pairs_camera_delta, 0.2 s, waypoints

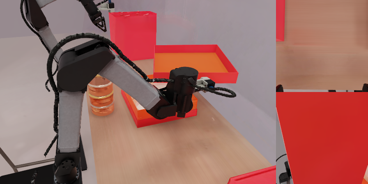R 143 -62 724, 8 -53 84, 4 85 53, 38. L -192 -355 1086, 44 67 60, 30 52 -80, 92. Camera 586, 1 -84 -54

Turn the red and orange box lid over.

R: position x=-3 y=-19 z=-14 rotation rx=-0.3 ry=+8.1 rz=-13.5 grip=-38 | L: grip=+1
